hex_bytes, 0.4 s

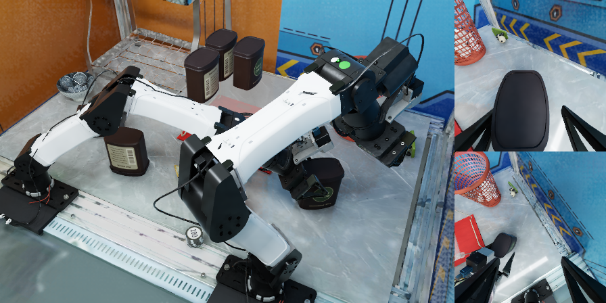R 277 527 582, 47 82 32, 56 0 -83, 93. L 203 709 676, 80 59 12, 15 -1 -99, 94. Camera 807, 0 68 73, 100 0 0

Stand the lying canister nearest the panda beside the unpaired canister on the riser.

8008008008008008000458057FD88E800800800000
